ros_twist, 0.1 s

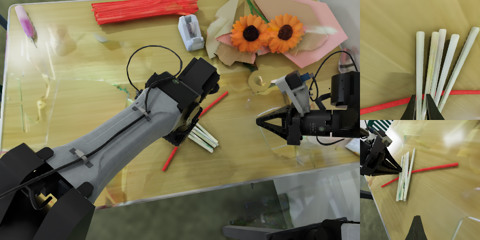R 286 -240 78, 35 76 -55, 55 -64 -54, 0. L 318 -55 23, 12 -16 -98, 71 -68 20, 15. Camera 119 36 621, 34 -14 -93, -18 -98 9

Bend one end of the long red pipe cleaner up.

right_twist: {linear: {x: 0.000, y: 0.000, z: 0.000}, angular: {x: 0.00, y: 0.00, z: 0.00}}
right_gripper: {position: 0.000}
left_twist: {linear: {x: -0.002, y: 0.002, z: 0.092}, angular: {x: -0.04, y: -0.01, z: -0.01}}
left_gripper: {position: 0.015}
